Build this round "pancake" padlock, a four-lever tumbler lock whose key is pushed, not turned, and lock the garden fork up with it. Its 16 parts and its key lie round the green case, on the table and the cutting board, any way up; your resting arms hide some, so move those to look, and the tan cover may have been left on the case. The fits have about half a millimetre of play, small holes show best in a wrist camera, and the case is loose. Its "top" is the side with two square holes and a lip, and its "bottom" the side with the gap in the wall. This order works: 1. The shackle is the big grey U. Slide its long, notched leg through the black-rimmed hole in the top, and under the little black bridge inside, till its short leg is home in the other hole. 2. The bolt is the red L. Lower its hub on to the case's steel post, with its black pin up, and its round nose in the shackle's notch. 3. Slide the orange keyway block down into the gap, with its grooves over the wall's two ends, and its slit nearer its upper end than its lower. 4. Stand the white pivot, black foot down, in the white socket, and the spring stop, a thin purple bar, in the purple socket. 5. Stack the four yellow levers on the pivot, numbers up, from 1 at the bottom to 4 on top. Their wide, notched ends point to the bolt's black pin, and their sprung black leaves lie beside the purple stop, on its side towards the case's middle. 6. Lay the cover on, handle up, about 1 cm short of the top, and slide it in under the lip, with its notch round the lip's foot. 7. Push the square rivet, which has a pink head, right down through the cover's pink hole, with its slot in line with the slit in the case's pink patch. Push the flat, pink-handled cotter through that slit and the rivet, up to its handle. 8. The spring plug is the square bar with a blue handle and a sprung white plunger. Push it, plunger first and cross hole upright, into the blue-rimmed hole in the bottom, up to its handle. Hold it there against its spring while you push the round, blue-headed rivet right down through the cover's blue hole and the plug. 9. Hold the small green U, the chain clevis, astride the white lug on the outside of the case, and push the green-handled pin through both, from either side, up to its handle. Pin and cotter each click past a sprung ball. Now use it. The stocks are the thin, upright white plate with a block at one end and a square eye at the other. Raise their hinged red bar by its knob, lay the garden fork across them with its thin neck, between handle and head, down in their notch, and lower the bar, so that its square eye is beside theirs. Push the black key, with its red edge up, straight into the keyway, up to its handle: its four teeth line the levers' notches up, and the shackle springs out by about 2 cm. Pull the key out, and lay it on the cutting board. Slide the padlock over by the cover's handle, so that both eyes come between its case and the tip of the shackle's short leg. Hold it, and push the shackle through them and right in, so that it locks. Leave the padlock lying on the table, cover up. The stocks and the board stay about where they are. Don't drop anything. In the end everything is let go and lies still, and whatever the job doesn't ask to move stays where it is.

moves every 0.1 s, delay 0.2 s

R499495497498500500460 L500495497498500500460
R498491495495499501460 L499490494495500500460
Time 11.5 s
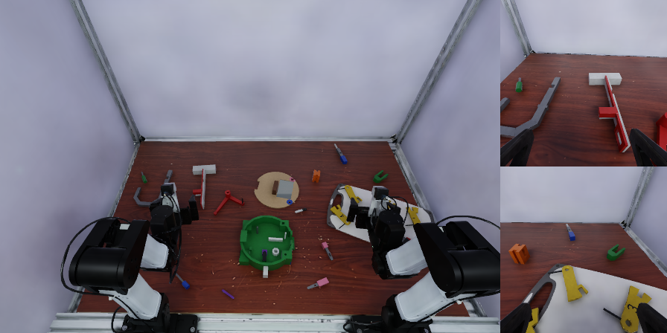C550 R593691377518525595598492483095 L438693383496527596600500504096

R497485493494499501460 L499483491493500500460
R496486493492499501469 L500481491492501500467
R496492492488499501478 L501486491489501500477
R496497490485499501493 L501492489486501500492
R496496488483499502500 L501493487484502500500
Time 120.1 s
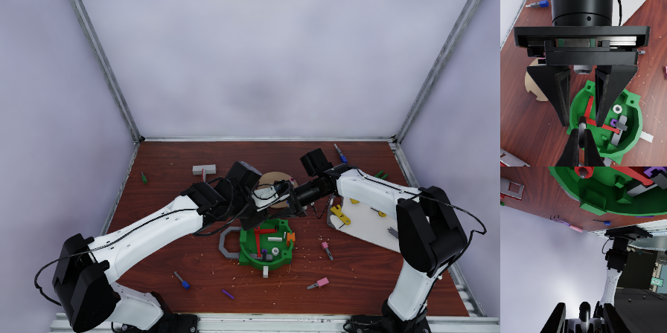C550 R508674354413542474537522410033 L507668351552576539533524409007

R533486508500500499500
R533499504500501493500
R530512498500502486500
R525525494500502479500
R524530495502503475500
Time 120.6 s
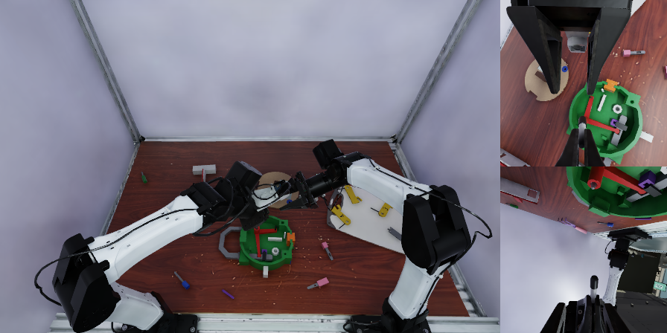C550 R518671359414546479535523409033 L507668351552576539533524409007

R525530496504503473500
R527529497505504472500
R528527494506503472500
R528525491506502472500
R529523488506502471500
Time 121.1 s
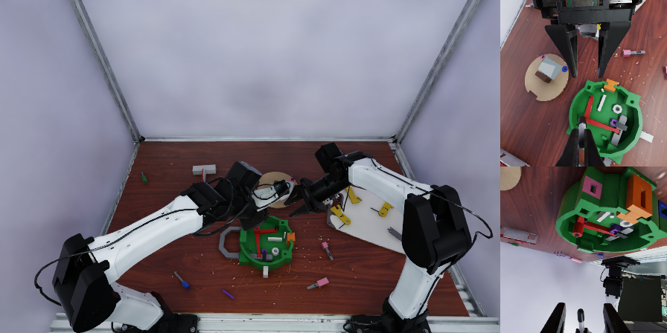C550 R526683360431570484536515408033 L507668351552576539533524409007

R530523486505501471500
R530521485505500470500
R530520484506500470500
R528518484507499471500 L495500506499498500494
R528516483508498471500 L490500511499497500494
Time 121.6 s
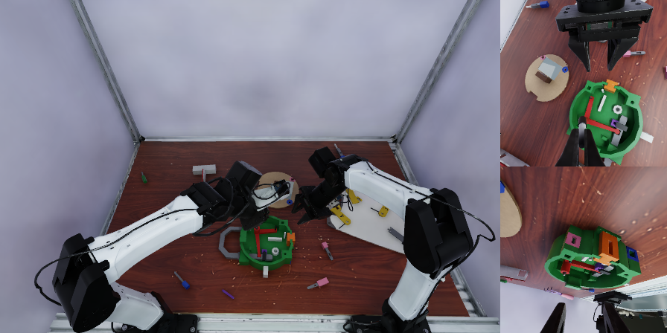C550 R533691357457590490542510410033 L507668351552576539533524409007

R526513484509496471500 L484500517499494501494
R525511485510495471500 L480499521499493501494
R522508486510494474500 L475499524499492501494
R521505487509495477500 L469501526498491502494
R520502488509495479500 L468503525497491503495
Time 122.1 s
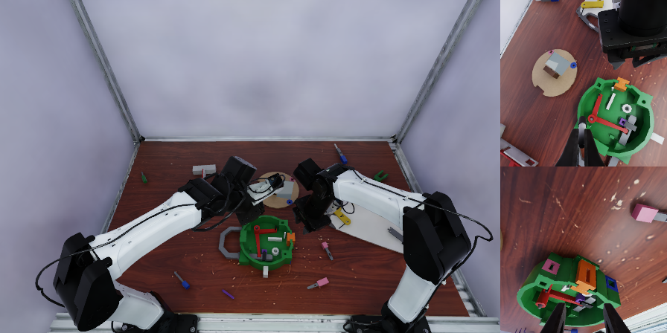C550 R536697352486599497551505414033 L502668358549576543541524412007

R518500489509495481500 L466504523497491503494
R515499488509494482500 L465505521496492504494
R514499488509494482500 L462505521495492504494
R515498491507496486500 L473504514496495503494
R515497491507496486500 L473506511495496503494
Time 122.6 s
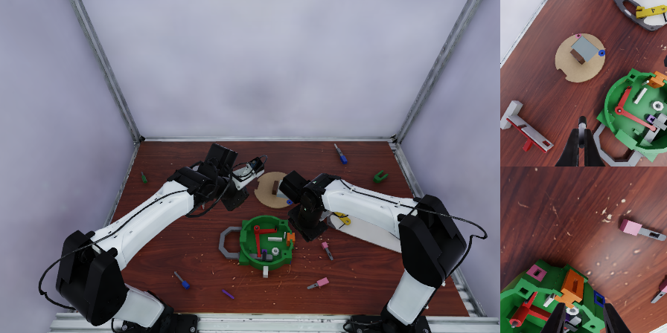C550 R537698349504600507560503420033 L489669370539578549555523420007

R514497491508495486500 L470509510494496504494
R511497488509492484500 L464510514493495505494
R512497490507494487500 L471509509494496504495
R510497489509493486500 L485520501489503505494
R509496488512490483500 L496531496485508507494
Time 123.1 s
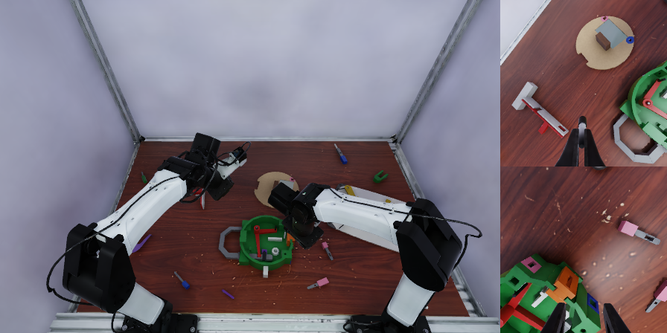C550 R535698346514598516568502427033 L477671378530581550563522425007

R505496484513488483500 L512534489484513507494
R504495486513488484500 L523533480486516507494
R508495490513490485500 L530526473488518505494
R508494492513491486500 L536519471491519504494
R506495490513490487500 L535518471491518503494
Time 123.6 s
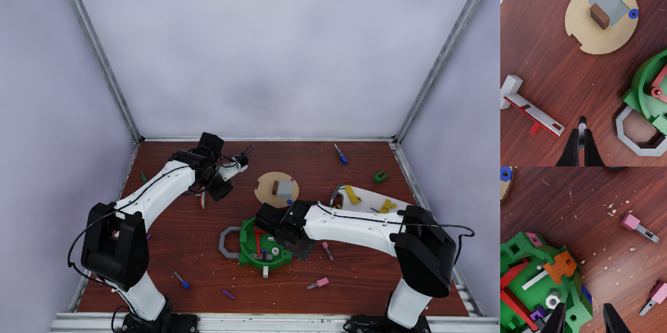C550 R530698341521593530579501439033 L481682376528590534552516416007

R504495490513490487500 L533519470491517504494
R508496494510493489500 L522514477492513503494
R507495495511493490500 L521513475493513503494
R506496493511492489500 L523513473493513503494
R502496489513489489500 L528516468493515504494
